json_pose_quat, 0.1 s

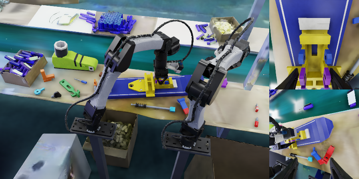R 281 -268 189, 41 43 -81, -2 -88 -48, 64. L 316 -55 74, 0 -4 -100, -97 -24 1, 63. Camera -579 -89 970, 66 12 -74, 19 -98 0
{"right": {"position": [0.281, -0.268, 0.189], "rotation": [0.238, -0.949, 0.059, -0.199], "gripper": 0.064}, "left": {"position": [0.316, -0.055, 0.074], "rotation": [0.016, 0.789, -0.615, 0.010], "gripper": 0.063}}

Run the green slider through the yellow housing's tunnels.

{"right": {"position": [0.282, -0.268, 0.189], "rotation": [0.237, -0.949, 0.059, -0.199]}, "left": {"position": [0.316, -0.056, 0.075], "rotation": [0.013, 0.786, -0.618, 0.010]}}
